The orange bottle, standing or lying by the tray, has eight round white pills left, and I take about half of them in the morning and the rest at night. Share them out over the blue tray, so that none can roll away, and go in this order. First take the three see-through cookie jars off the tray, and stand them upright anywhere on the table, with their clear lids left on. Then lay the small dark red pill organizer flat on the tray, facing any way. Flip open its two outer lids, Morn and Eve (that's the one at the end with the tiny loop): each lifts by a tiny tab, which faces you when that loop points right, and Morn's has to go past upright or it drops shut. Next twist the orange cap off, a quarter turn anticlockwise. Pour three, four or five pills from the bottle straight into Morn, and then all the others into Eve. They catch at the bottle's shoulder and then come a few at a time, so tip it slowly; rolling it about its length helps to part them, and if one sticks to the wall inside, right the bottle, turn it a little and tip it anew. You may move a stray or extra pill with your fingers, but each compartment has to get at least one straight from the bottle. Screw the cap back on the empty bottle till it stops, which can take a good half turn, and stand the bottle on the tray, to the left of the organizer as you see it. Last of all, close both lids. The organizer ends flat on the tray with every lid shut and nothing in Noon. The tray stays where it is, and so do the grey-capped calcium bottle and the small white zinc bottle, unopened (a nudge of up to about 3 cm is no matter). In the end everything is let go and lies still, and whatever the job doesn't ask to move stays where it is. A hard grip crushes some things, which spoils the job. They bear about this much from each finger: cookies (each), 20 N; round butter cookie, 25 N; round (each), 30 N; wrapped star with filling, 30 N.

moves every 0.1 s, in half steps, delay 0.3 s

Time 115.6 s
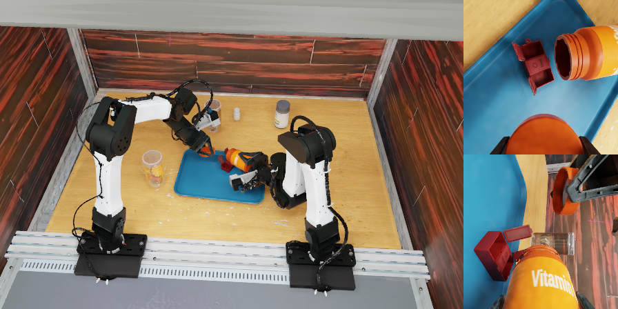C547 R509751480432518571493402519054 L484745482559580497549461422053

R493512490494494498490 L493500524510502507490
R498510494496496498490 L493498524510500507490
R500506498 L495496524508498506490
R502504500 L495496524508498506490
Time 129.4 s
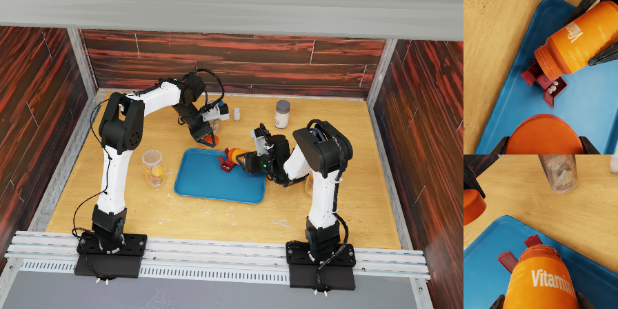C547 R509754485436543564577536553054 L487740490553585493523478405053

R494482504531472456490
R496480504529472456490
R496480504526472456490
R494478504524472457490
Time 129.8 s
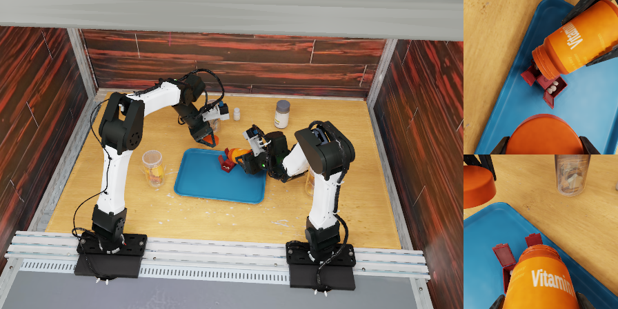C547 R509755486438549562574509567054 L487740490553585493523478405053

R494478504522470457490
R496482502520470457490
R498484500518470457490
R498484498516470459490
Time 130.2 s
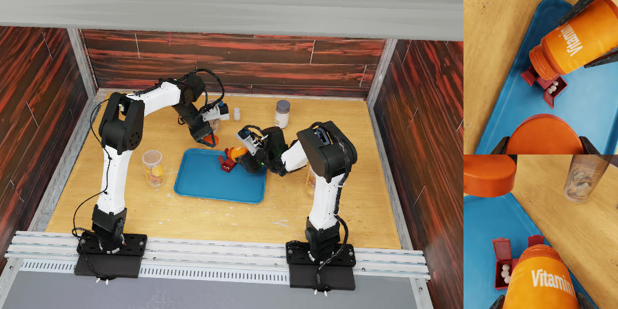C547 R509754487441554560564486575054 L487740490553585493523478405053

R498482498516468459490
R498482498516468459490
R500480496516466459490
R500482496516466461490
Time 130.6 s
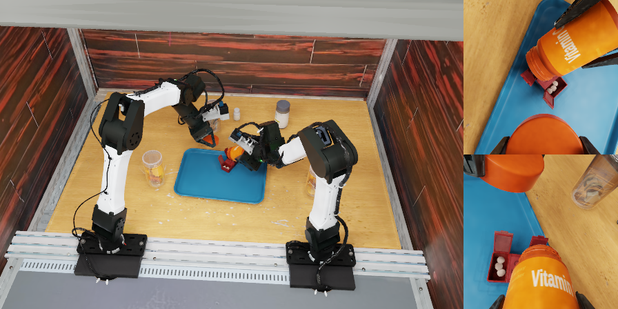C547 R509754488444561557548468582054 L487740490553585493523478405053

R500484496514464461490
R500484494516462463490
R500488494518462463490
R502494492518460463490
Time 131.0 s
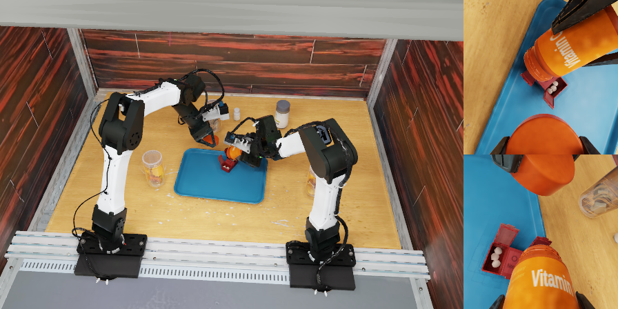C547 R509753488448567553528454584054 L487740490553585493523478405053

R502496492518458463490
R500494494520458465490
R500496494520458467490
R500500492518456465490
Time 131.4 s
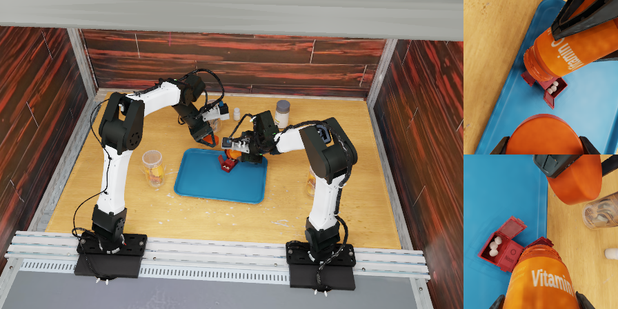C547 R509751489450570551504443582054 L487740490553585493523478405053

R500500494518456465490
R502494496516464473490
R504490492513470481490
R508484492511476485490
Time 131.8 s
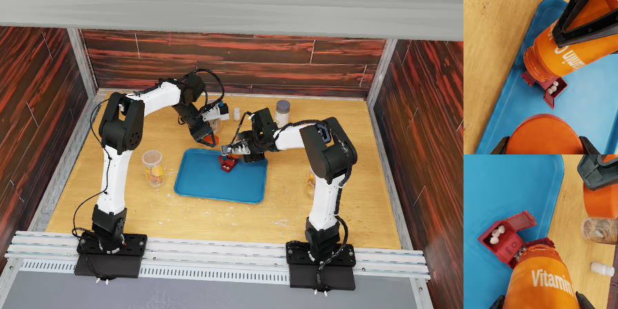C547 R509750489452572550479435573054 L487740490553585493523478405053

R508478492511480489490
R511474487516484501490
R513472483523488513490
R517474479527490522490
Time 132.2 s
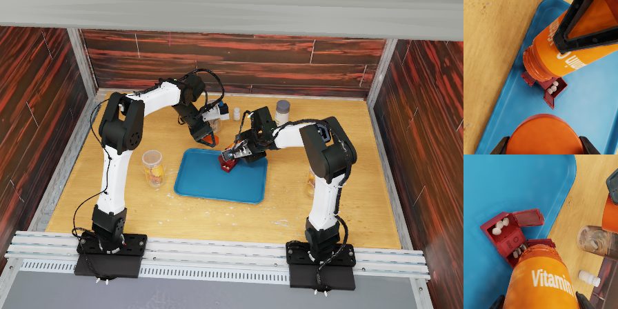C547 R509750490452573549464433565054 L487740490553585493523478405053

R513474485532492528490
R500466496527492524490
R496458500530492526490
R494454502534492528490
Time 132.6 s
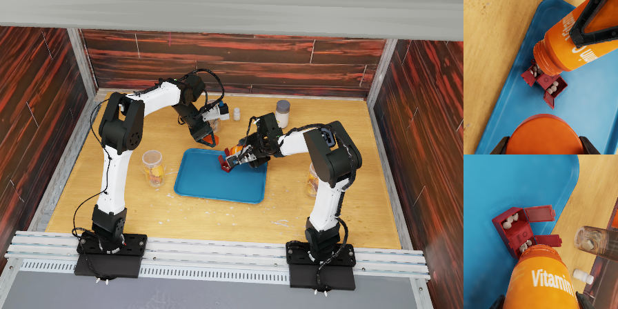C547 R512751487449568553461427556054 L487740490553585493523478405053

R500460498527492524490
R502464496528492526490
R500458498532492530490
R500466498527494524490
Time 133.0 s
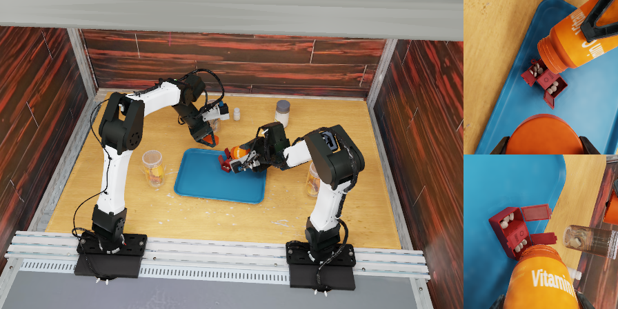C547 R513751486443558558467419548054 L487740490553585493523478405053

R494470500517494517490
R492472504511496513490
R494480502505496510490
R496490498500496508490
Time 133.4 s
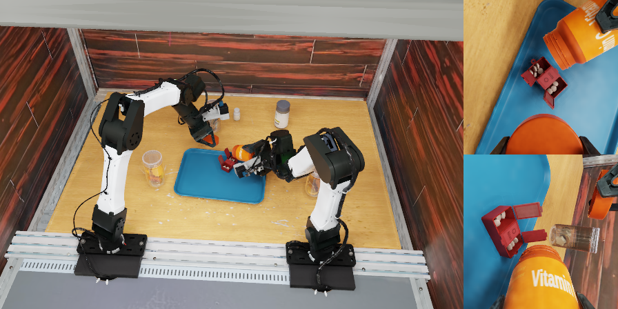C547 R514749485437543564475410536054 L487740490553585493522479405053

R498496496496496506490
R500500496496498504490
R502502496
R500502496
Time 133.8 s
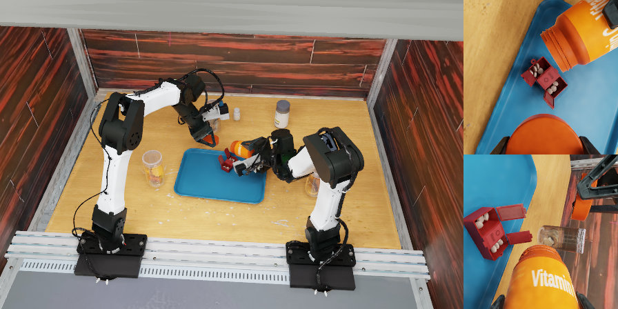C547 R513746486435538565478408531054 L487740490553585493522479405053

R502504498
R502504498
hold
hold
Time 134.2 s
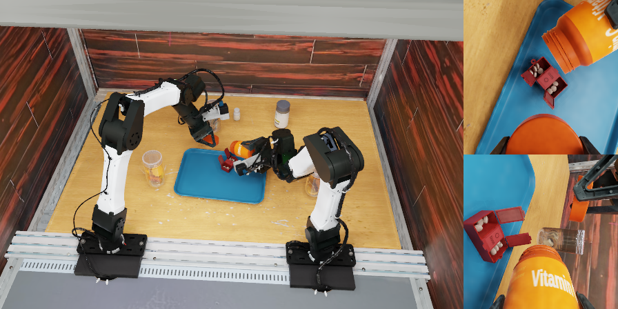C547 R513746486433538564479408532054 L487740490553585493522479405053

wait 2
L494492506490490493490
L491482513479480487490
L487474519471472480490
L489470519467470476490
R504478498 L493470516464470474490
R508456494 L497472512460470474490
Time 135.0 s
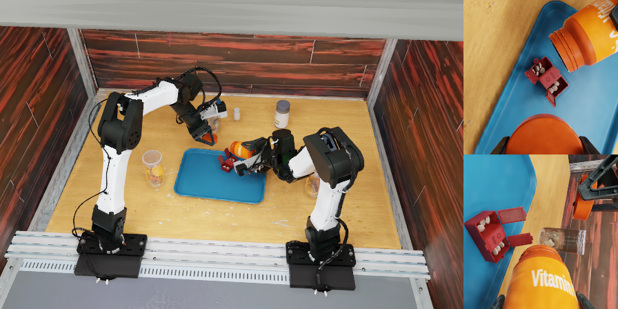C547 R513746486433538564479408532054 L485738492556583493527474407053

R504436498500496502490 L497474512458470474490
R496424504502494504490 L497476514458470472490
R485436515502490506490 L497480514458470472490
R477450515500488506490 L497482516456470473490
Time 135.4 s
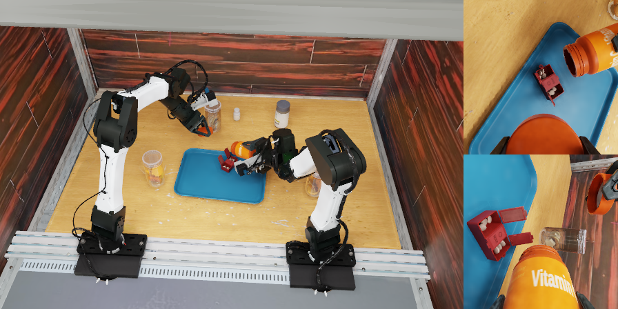C547 R514744485434539564479408533054 L482733496566575493538459417053

R471458518500486506490 L497482516456470473490
R467460522500484508490 L499482520458470472490
R463464526500484508490 L497482522458470472490
R463470526500482508490 L497484522458468470490
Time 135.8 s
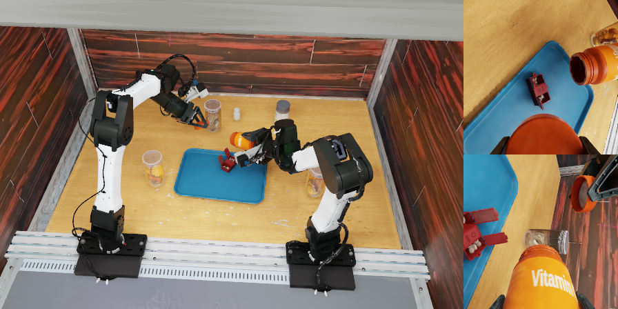C547 R512735487431535563481407531054 L479728499576564493544441433053

R463468526500484508490 L495486520458468470490
R463464526501484510490 L493482520460468470490
R463462526501484510490 L493466524464470470490
R461464526501482510490 L494454526468470470490
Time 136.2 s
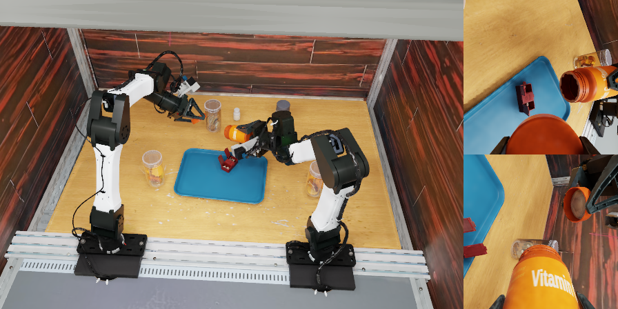C547 R508731490426533559482406529054 L477724503583555496546427449053

R461466526501482510490 L494452526470470470490
R463466526501482510490 L493456524468470470490
R463466524501484510490 L494458528468468470490
R463466524501484510490 L492458531470468470490
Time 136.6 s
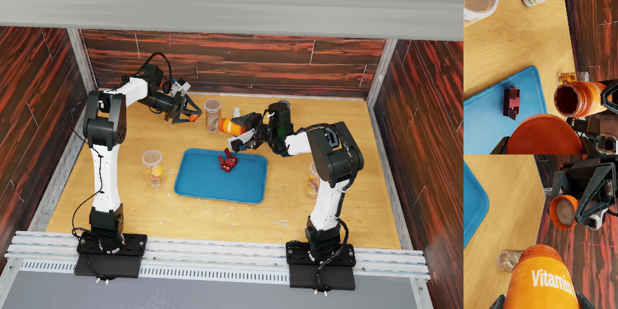C547 R502726495420528553484405526054 L474722507590543503542413476053

R463466524501484510490 L490456533470468470490
R461466524501482510490 L490452537472468470490
R461464524501482512490 L490452537474470471490
R461464524501482510490 L490454535476472473490
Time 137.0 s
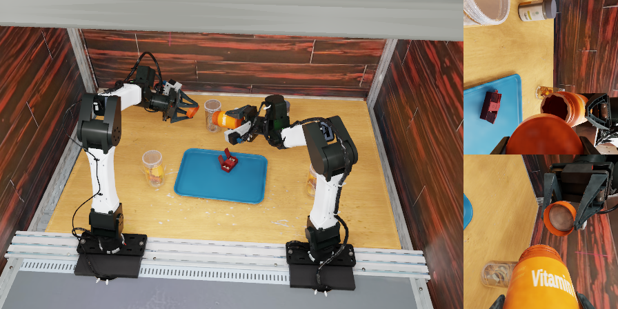C547 R498722499416524548487404525054 L471719509593533513534406498053

R461468520501486510490 L496464526485482481490
R461472518500488508490 L499472520493490488490
R465480514500490506490 L503482514500496494490
R468482508500492504490 L503488510
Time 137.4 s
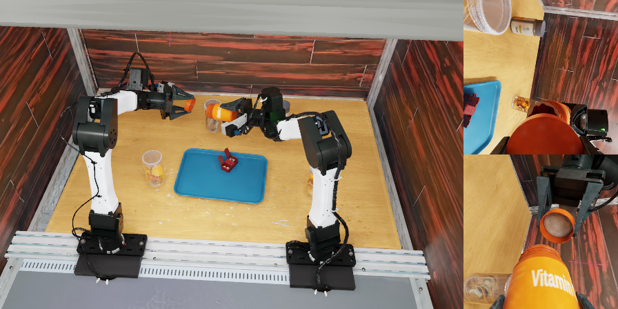C547 R493719503412520543489403523054 L469715513594525522522404516053

R472484506500494502490 L502490508
R472484506 L500492508
R470488508 L502492506
R470494508 L500494504
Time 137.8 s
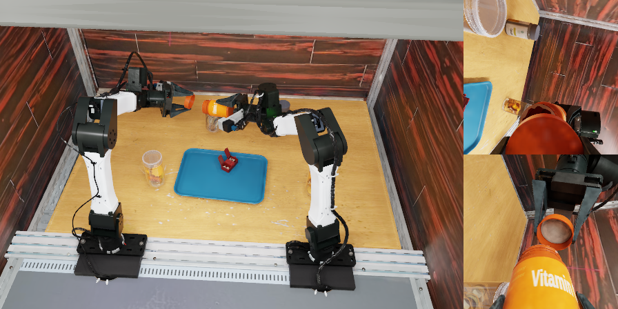C547 R489717506410518540491403522054 L468713515594522525517404521053

R473496510 L500496504
R477496509
R482494509
R488496509
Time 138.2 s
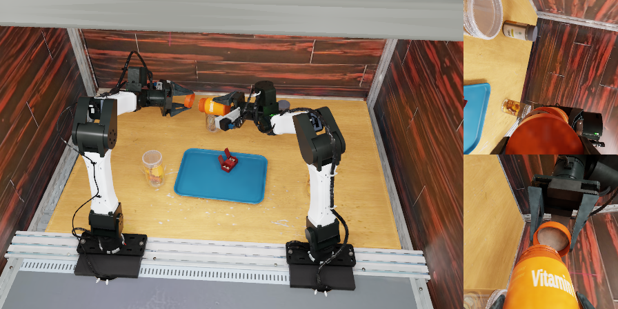C547 R487715507409517538491403521054 L468712515594522526517403520053

R490496507
R490496509
R490496509
R492496506
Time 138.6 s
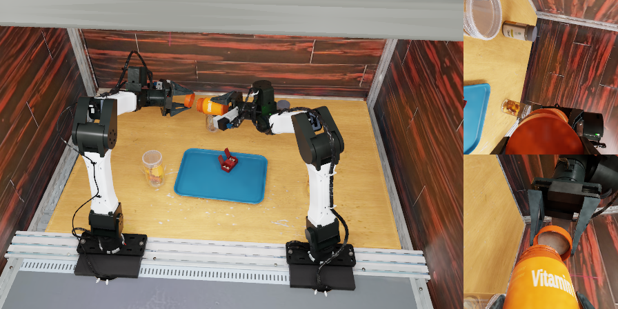C547 R485715507409517538491403522054 L468712515594521526517403520053

R494500502
hold
hold
hold
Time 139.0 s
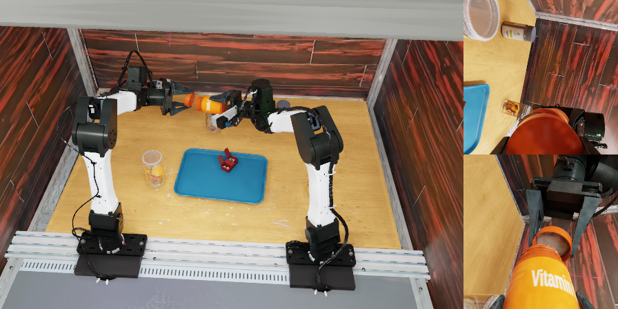C547 R484714508409517538491403522054 L468711515594521526517403519053

hold
hold
hold
hold
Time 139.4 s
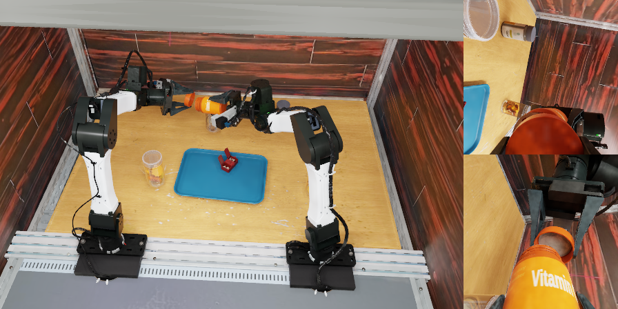C547 R484715508409517538491403523054 L468711515594521526517403519053

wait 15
R494496496
R490492493502498502490
R486492495
R486490499
R484492505
R482494509
R481498509
R482500509
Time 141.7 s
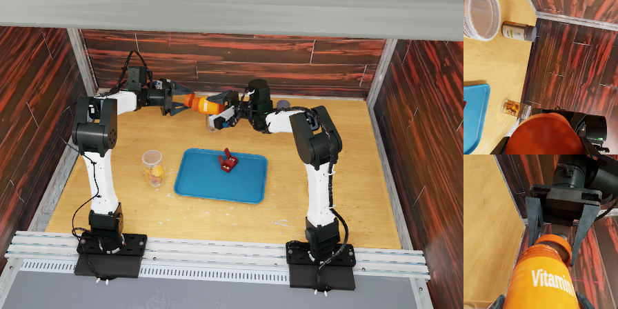C547 R482714506409517537491403522054 L468712515594521526517403519053

R486500509
R490498505 L504500498
R492492500 L506500498
R494488498 L504500498
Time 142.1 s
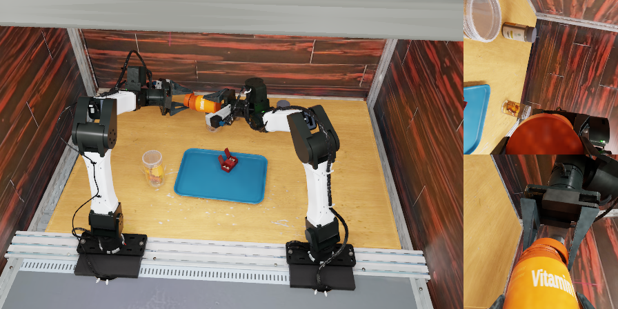C547 R479713508409516537492403521054 L468712516594521526517403519053

R494486496498498504490
R494484494500498508490
R494488494507498520490
R494492496512498529490
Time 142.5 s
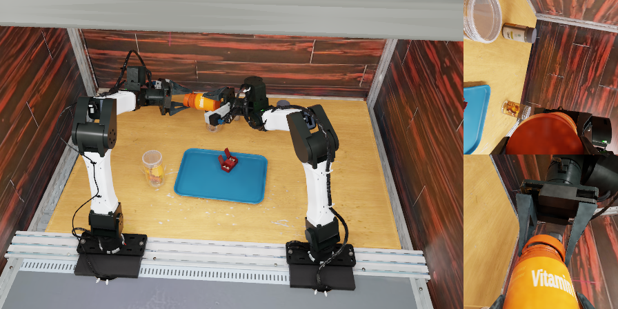C547 R479712509409516539492403521054 L467712516594521526517403519053

R490500497518496537490
R486502497520496541490
R484500501518498535490
R484496499514498527490
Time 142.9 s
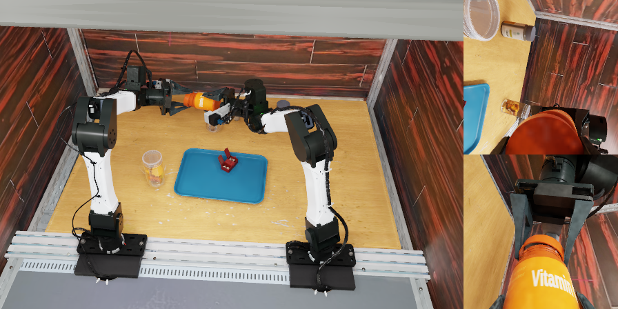C547 R478713510408509539499402520054 L468711515594521525516403519053

R484494497509498519490
R488494495507500514490
R484492497505500510490
R480492499502500506490
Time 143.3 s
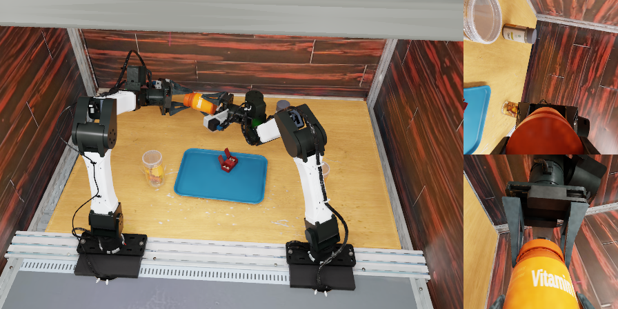C547 R476714511408493538513402514054 L467712516594522527517403519053

R478492501
R480492499
R484492499 L504500496
R486492497 L506502496
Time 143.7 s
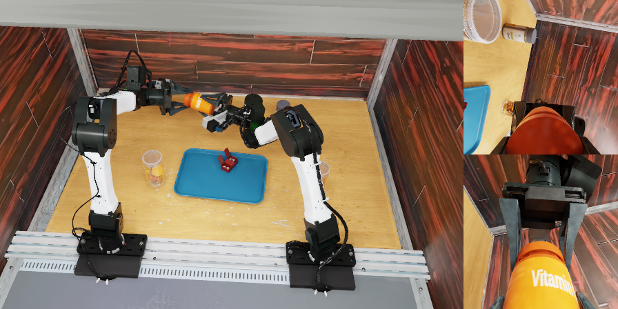C547 R474715512408488538518402512054 L467711516594521527517403519053

R486492497 L506502496
R486492497 L506502496
R486494497 L506502496
R486494497 L506502496
R486494497 L506502496
R486494497 L506502496
R486494495482498509490 L506502494
R486492497465496516490 L506502494
R486494495434490528490 L506502494
R486494495410486537490 L508502494
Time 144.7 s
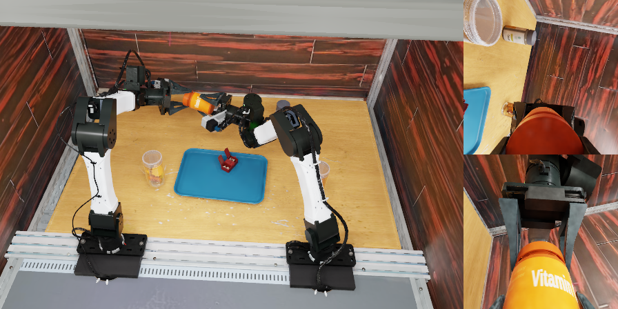C547 R474715512408488537518402512054 L467711516594521528517403519053

R486494495394484544490 L508502494
R488494495387482547490 L508502494
R488494493387482547490 L506502494
R488496493389482547490 L506502492
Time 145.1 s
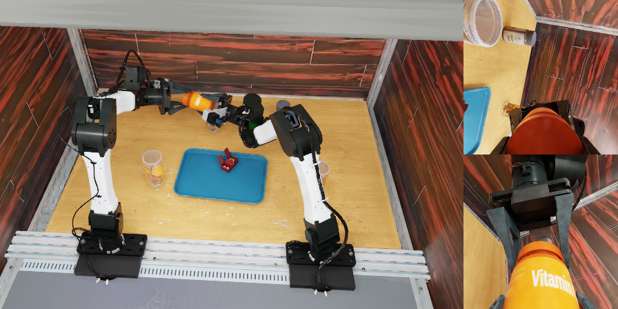C547 R473715512408488538528413541054 L467711517594521528517403519053

R488496493404484540490 L506500492
R485496491420486535490 L506500492
R485496491432488528490 L506500492
R485496491439490526490 L506500492
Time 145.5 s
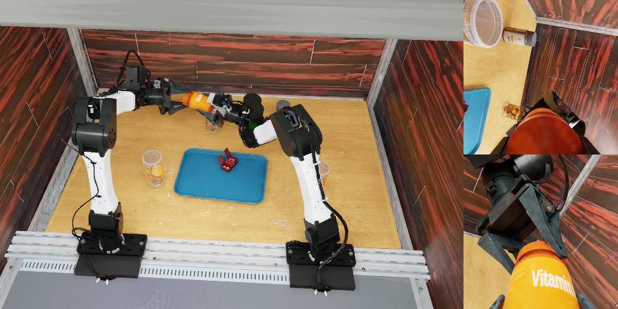C547 R473715512409488539539453579054 L467711517593522528517403519053

R485494491441490525490 L506500492
R485494489443490525490 L506500492
R485494491443490525490 L506500492
R485494491443490525490 L506498494
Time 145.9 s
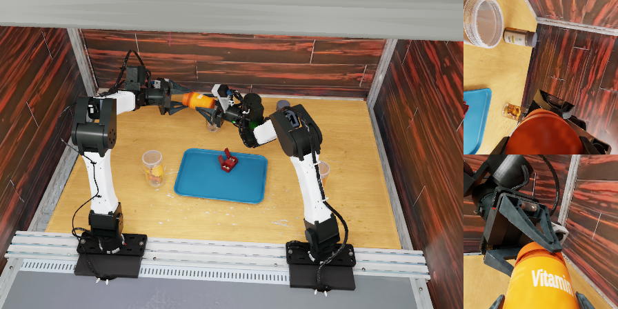C547 R473715511408489539540487591054 L467712517593522528517403519053

R485494491441490525490 L506498494
R500500500500500500490 L508492496508506498490
R500500500500500500490 L508488496518508497490
L508486498522508499490
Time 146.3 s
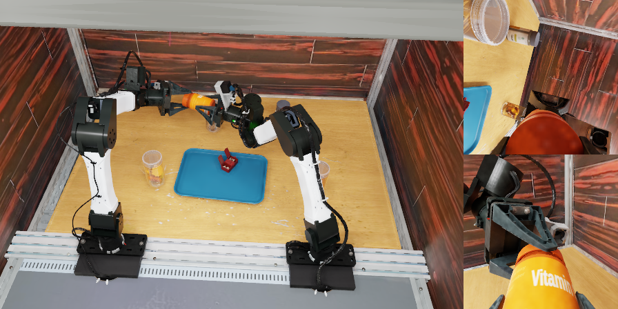C547 R473715511408490538537509592054 L466713516593524528516405525053

L508486498518508497490
L508486498516508499490
L508486498516508499490
R498498500498500500529 L508486498516508499490
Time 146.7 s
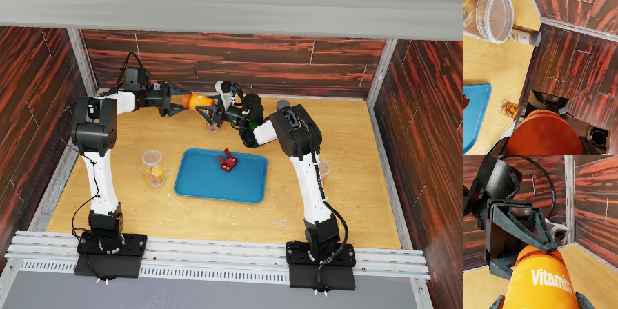C547 R473715511408490538537510593054 L466713516593524528516405527053

R498500500498500500529 L508486498516508499490
R500500500498500500520 L504488500514504499490
R504506502 L475492519510492499490
R504504502 L473494520506492500490
